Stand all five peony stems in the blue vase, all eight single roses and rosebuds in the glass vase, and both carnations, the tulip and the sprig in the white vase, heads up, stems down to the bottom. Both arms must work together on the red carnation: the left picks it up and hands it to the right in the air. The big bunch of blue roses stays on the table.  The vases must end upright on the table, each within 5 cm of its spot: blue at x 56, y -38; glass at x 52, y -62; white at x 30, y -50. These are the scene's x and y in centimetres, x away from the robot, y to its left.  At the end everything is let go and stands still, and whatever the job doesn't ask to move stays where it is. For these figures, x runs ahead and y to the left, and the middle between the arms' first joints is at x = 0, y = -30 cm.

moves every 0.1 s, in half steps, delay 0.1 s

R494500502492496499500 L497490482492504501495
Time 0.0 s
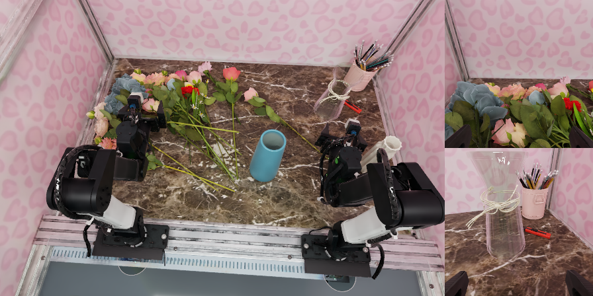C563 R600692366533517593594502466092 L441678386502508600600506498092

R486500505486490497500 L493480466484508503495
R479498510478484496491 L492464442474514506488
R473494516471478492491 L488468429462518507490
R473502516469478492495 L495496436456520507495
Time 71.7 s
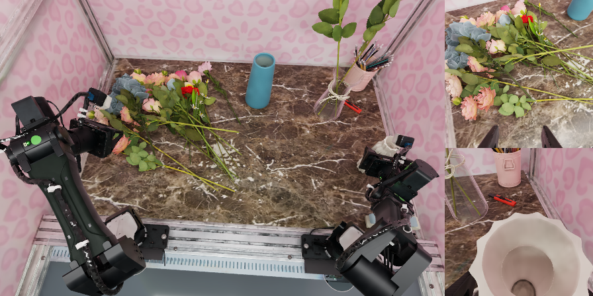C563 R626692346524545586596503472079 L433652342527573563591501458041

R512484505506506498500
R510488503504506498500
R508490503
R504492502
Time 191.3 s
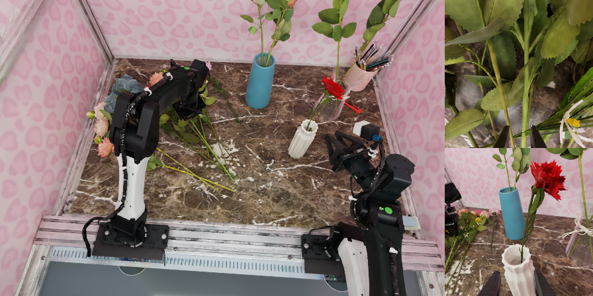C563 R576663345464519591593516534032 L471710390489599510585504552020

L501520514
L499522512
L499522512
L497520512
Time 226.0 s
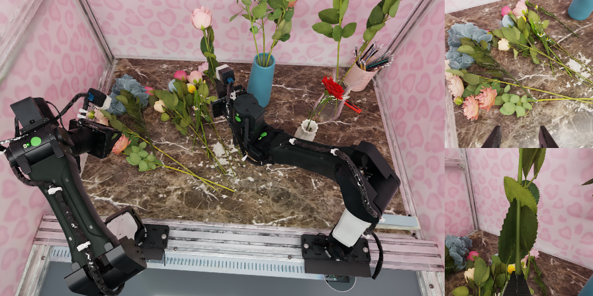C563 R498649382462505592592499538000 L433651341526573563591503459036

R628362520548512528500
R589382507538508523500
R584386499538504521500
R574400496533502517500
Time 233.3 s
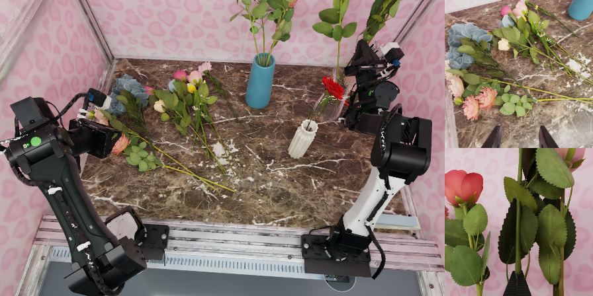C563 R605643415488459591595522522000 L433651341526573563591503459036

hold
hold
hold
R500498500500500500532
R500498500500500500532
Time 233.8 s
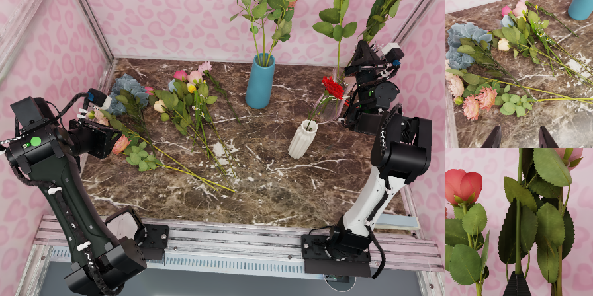C563 R606643415489460591595523522006 L433651341526573563591503459036

R500498500500500500520
hold
hold
hold
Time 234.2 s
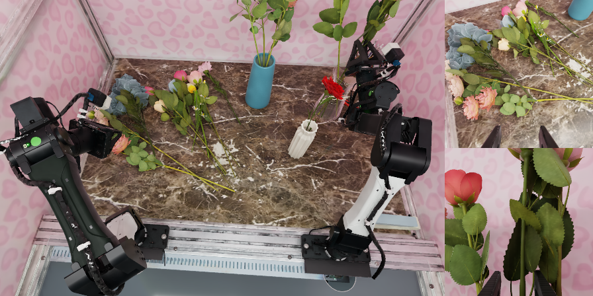C563 R606643415489460591595523522032 L433651341526573563591503459036

R503496486
R506492471496500500500
R510486445494500498500
R510464423496498498500
R507442413502496496500
R502440420504494494500
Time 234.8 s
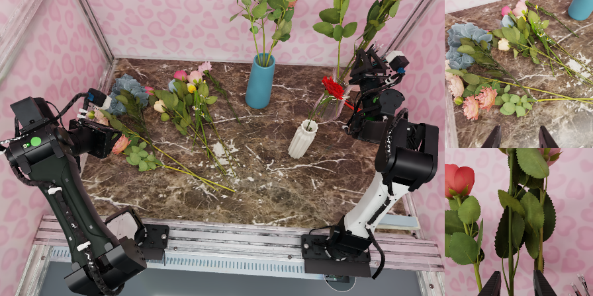C563 R610646408492465593595526518032 L433651341526573563591503459036

R495460438500492496500
R492476452496492496500
R489484461494492498500
R491484465496492498500
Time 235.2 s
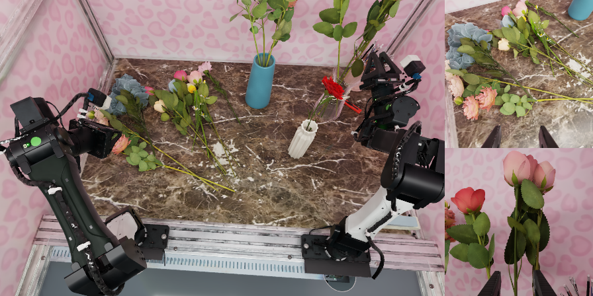C563 R612641398492465593595524518032 L433651341526573563591503459036

R490482469498494498500
R490482471500494496500
R488484479500494496500
R488482479500494498500
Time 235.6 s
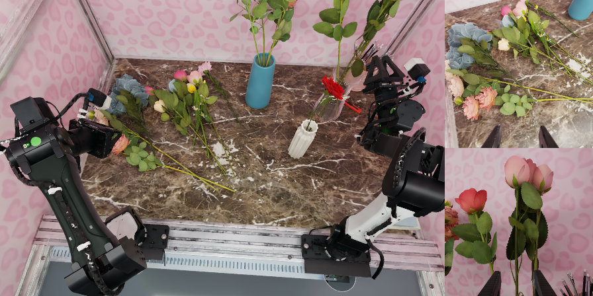C563 R613640395491467594595525518032 L433651341526573563591503459036

R490480477500494498500
R490480473
R490478475
R488482481
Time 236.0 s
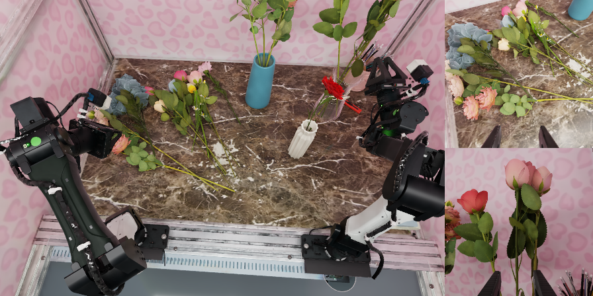C563 R613640393491468594595525518032 L433651341526573563591503459036

R487486487
R487488489
R487486489
R487486489
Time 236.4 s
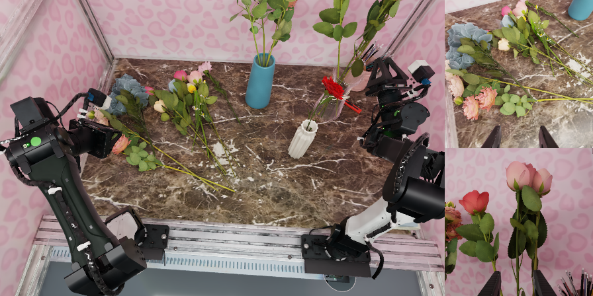C563 R613639392490468594595525518032 L433651341526573563591503459036

R489486491
R494490494
R496498498
hold
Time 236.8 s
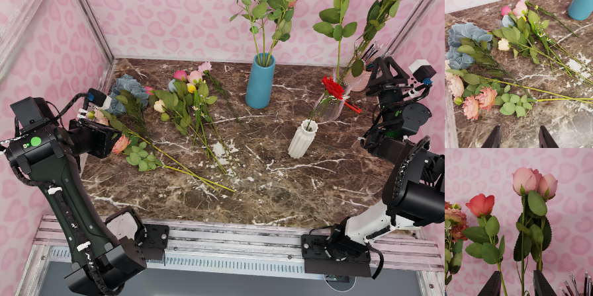C563 R612637391488467594595523520032 L433651341526573563591503459036

hold
hold
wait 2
R483496483492498495500
R465494467485494491500
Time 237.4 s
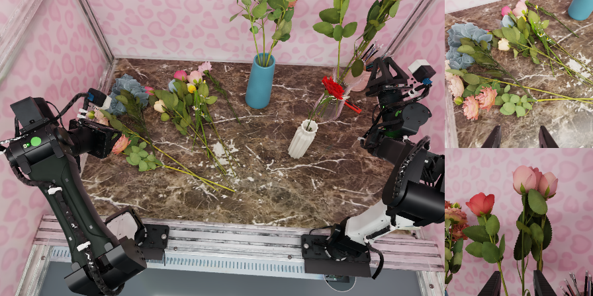C563 R611638390488468594595524520032 L433651341526573563591503459036

R446488450481490485500
R436486445478488480500
R434502449470486478500
R430516453464484479500
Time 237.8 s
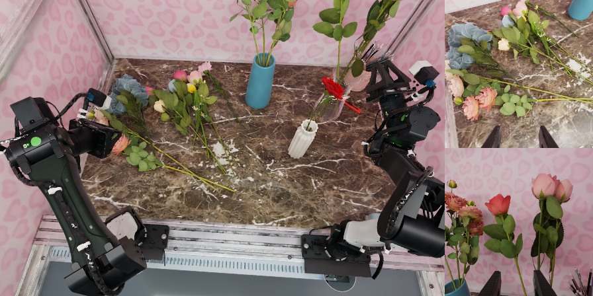C563 R603631379481475595595518524032 L433651341526573563591503459036

R430528455460484479500
R430534457458486481500
R427538460458486481500
R425532462460486481500
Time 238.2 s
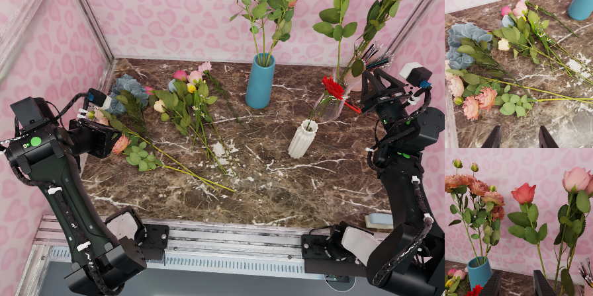C563 R593631371473489596595514528032 L433651341526573563591503459036

R423522462464486479500
R423520468466488479500
R424526474468490478500
R424530480468492476500
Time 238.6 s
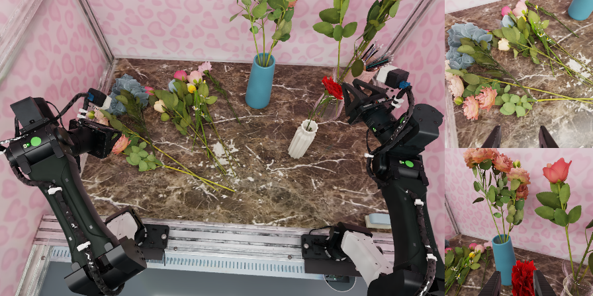C563 R578633363463506593592511536032 L433651341526573563591503459036

R455526489477498482500
R456524497482502481500
R450522502484502481500
R430520503486498481500
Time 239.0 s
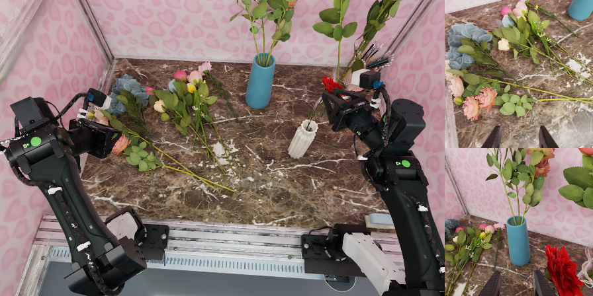C563 R567639360458522588591510540032 L433651341526573563591503459036

R457506509493502485500
R463512519493506487500
R456516526493506487500
R434516527493500487500
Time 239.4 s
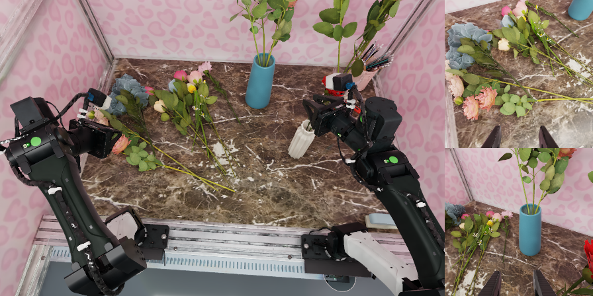C563 R556644359457532584590507543032 L433651341526573563591503459036

R454506524497502490500
R458504529499504492500
R452504532500504494500
R433510537500502494500
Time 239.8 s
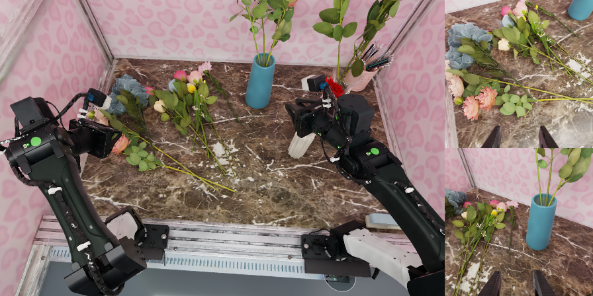C563 R545651361456541580589504546032 L433651341526573563591503459036

R448498532
R448494534504504498500
R443488539504504500500
R423494542504500498500
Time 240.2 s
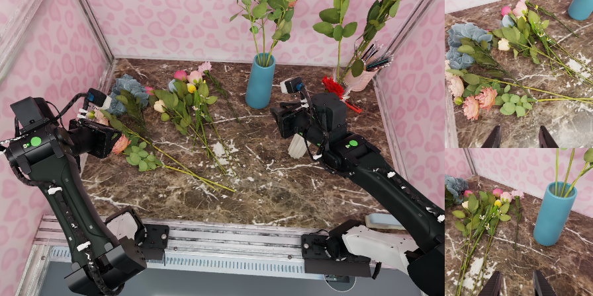C563 R537657363457547577588503547032 L433651341526573563591503459036

R443494535
R445498534504502500500
R439496537502502500500
R419500542502500500500
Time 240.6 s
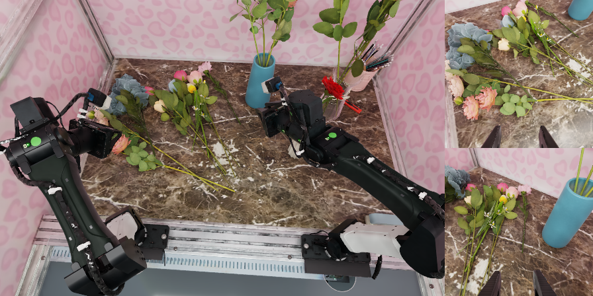C563 R528662365457552574587501549032 L433651341526573563591503459036

R437498535
R440502533502500500495
R435502535500500500495
R417508541500498500500
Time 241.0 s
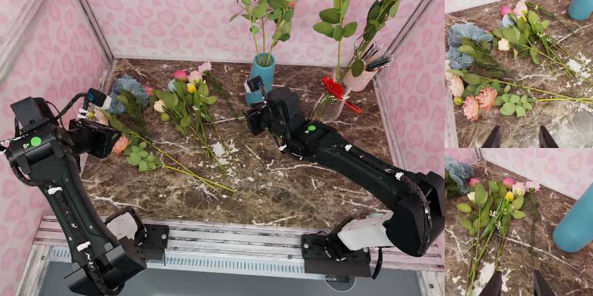C563 R519666368457556571586501551029 L433651341526573563591503459036

R434508531
R438518529498500498500
R434516531498500498500
R417518537496498496500
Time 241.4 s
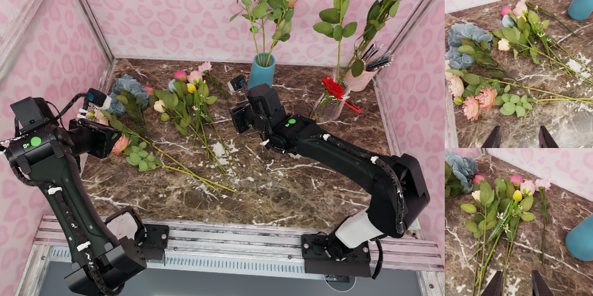C563 R509671372457559568585501553028 L433651341526573563591503459036

R434518527
R438526525494498494500
R436530525494500494500
R420534532494498494500
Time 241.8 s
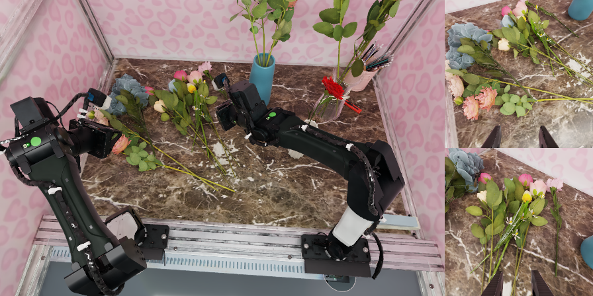C563 R499674375457563565583501555028 L433651341526573563591503459036

R436530523494498494500
R439536521493498492500
R436538523493498492500
R420542528492498495500
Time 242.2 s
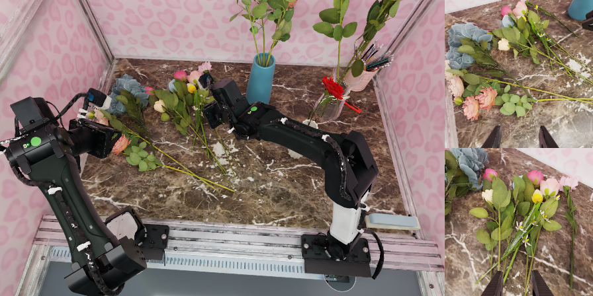C563 R489679378457566561582501557028 L433651341526573563591503459036

R437542519494498494500
R447554518493498492500
R449562520493498492500
R436564529494498494500
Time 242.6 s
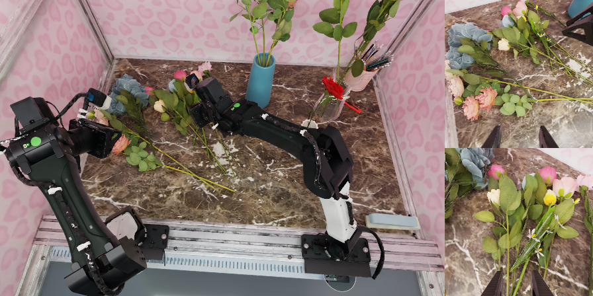C563 R480685381458570558581501558028 L433651341526573563591503459036

R447556520496498494500
R461560513
R471556510
R471552516
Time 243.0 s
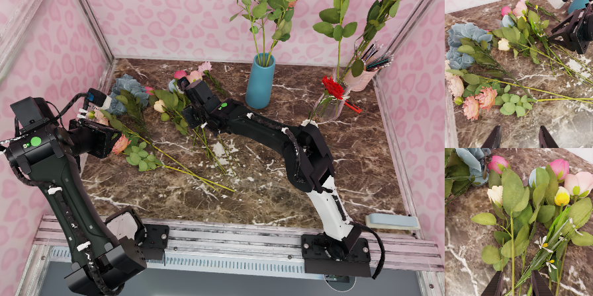C563 R474693384459573555581500559028 L433651341526573563591503459036

R469548520
R469538520
R471522518504500506500
R473516516504500506500
